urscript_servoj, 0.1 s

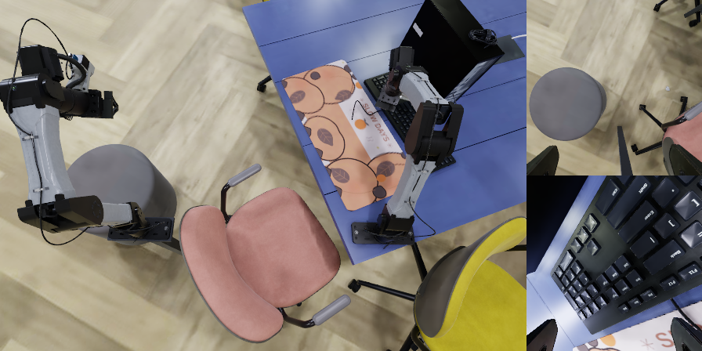R joints -3 122 96 -38 14 107, 507 -467 71, 41 -27 -87, -81 33 -48, 92. L joints 13 76 98 -84 7 12, 271 445 303, 47 0 -88, -1 -100 0, 92. Camera -182 -13 978, 36 1 -93, 2 -100 0
servoj([-0.0482, 2.1331, 1.6755, -0.6673, 0.2488, 1.8741]) # right
rq_move(0) # right
servoj([0.2331, 1.3313, 1.7057, -1.4642, 0.1147, 0.2162]) # left
rq_move(0) # left

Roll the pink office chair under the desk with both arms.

servoj([0.0379, 1.9773, 1.5859, -0.7115, 0.1836, 1.9164]) # right
